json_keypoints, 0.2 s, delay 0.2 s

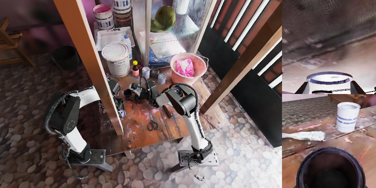R 394 89 32, 24 92 -30, 97 -25 1, 59. L 255 128 36, -9 -39 -92, 97 -25 1, 53. Camera -129 -5 826, 56 1 -83, 1 -100 -1
{"right": {"points": [364.2, -22.1, 67.6, 355.3, 98.6, 31.3, 431.8, 78.6, 32.1]}, "left": {"points": [266.8, 174.5, 145.8, 290.8, 118.6, 36.2, 220.1, 136.5, 35.8]}}

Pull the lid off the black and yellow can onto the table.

{"right": {"points": [364.3, -24.2, 66.5, 360.7, 94.8, 30.5, 424.1, 78.8, 30.6]}, "left": {"points": [264.0, 173.5, 130.5, 283.1, 122.2, 19.6, 225.0, 136.7, 19.0]}}
